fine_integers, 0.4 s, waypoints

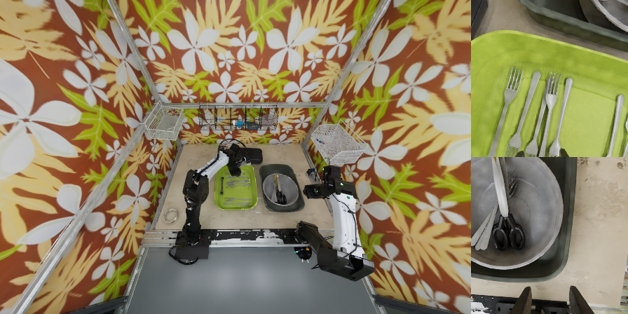R 185 -335 204, 36 3 -93, 8 -100 0, 34. L 363 47 121, 5 -33 -94, -96 -28 4, 32. Camera -119 64 893, 63 0 -78, -1 -100 0
18469,-33546,20437,-30684,-1219,-5664,3442,36342,4656,12059,23158,-17236,3547,3241

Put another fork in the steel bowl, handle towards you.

18469,-33544,20437,-30671,-1235,-5648,3430,35773,4785,11567,21249,-19119,3752,3332
